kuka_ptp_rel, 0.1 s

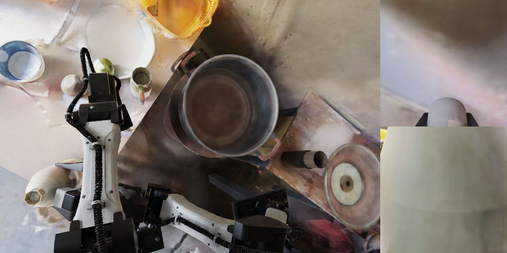R joints 66 130 76 49 0 0, 250 342 150, 40 91 -9, 92 -40 0, 82. L joints -4 118 80 -52 0 -15, 374 207 17, -1 0 -100, 20 -98 0, 32. Camera 331 145 714, -1 -24 -97, -18 -96 24

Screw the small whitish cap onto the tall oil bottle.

R: PTP_REL {A1 0.00, A2 -1.07, A3 0.28, A4 -1.32, A5 0.00, A6 0.00}
R: GRIP(41.4)
L: PTP_REL {A1 0.00, A2 -0.55, A3 0.68, A4 -1.15, A5 0.00, A6 0.11}
L: GRIP(0.0)
